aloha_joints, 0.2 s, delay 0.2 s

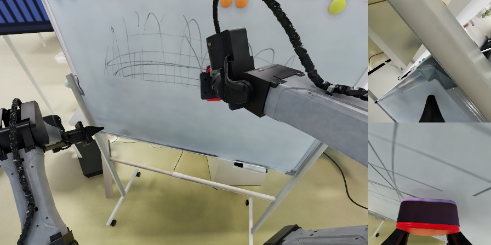R joints 28 75 68 -24 26 9, 386 -113 413, 89 -4 -45, 0 -100 8, 49. L joints 29 149 90 13 67 -95, 532 342 97, 67 -68 -28, 67 40 63, 0. Camera -65 0 676, 74 -5 -68, -4 -100 2
[0.499, 2.605, 1.578, 0.225, 1.175, -1.662, 0.00, 0.481, 1.309, 1.193, -0.415, 0.455, 0.165, 0.53]

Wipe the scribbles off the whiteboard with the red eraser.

[0.499, 2.617, 1.583, 0.238, 1.170, -1.667, 0.00, 0.597, 1.489, 1.390, -0.416, 0.590, 0.265, 0.08]
